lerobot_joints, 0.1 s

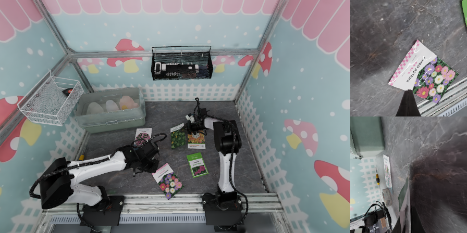R joints 8 126 80 -24 -57 20, 425 -106 48, 8 85 -52, 1 -52 -85, 6. L joints -56 81 50 -39 5 -40, 159 49 81, 11 -33 -94, -28 -92 29, 0. Camera -119 -58 889, 62 -1 -78, -1 -100 0
{"right_j1.pos": 7.9, "right_j2.pos": 126.0, "right_j3.pos": 80.2, "right_j4.pos": -23.8, "right_j5.pos": -56.8, "right_j6.pos": 20.4, "right_grip.pos": 6, "left_j1.pos": -56.2, "left_j2.pos": 80.9, "left_j3.pos": 49.5, "left_j4.pos": -38.6, "left_j5.pos": 4.7, "left_j6.pos": -40.4, "left_grip.pos": 0}

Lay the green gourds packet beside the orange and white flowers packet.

{"right_j1.pos": 6.9, "right_j2.pos": 125.7, "right_j3.pos": 80.4, "right_j4.pos": -25.1, "right_j5.pos": -57.1, "right_j6.pos": 19.4, "right_grip.pos": 29, "left_j1.pos": -56.2, "left_j2.pos": 80.9, "left_j3.pos": 49.5, "left_j4.pos": -38.6, "left_j5.pos": 4.7, "left_j6.pos": -40.4, "left_grip.pos": 0}
